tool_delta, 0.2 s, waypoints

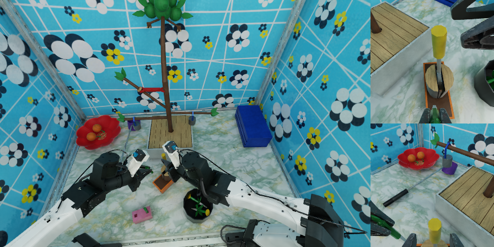R -75 593 330, -69 34 64, 68 0 73, 33. L -152 638 302, 65 55 53, 65 -3 -76, 8. Camera 839, -1 76 65, 100 1 0

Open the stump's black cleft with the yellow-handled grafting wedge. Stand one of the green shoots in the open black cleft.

R483500479500494499502 L519499511514488492492
